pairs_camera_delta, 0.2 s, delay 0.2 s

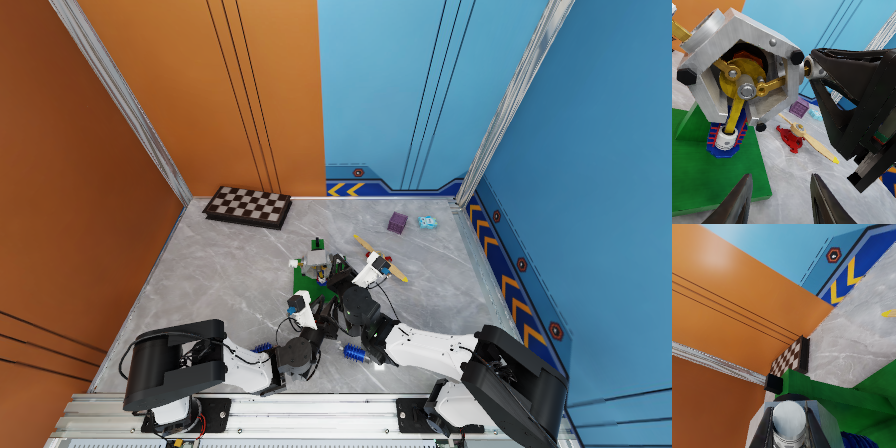R 9 97 700, -23 -69 69, 51 52 69, 21. L -21 204 705, 37 -68 63, 82 -8 -57, 43. Camera 796, -1 -64 -77

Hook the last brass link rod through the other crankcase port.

R: position x=-2 y=+0 z=-5 rotation rx=+0.5 ry=-0.7 rz=-0.1 grip=-21 | L: position x=+0 y=+0 z=+0 rotation rx=+0.0 ry=+0.1 rz=-0.1 grip=+1
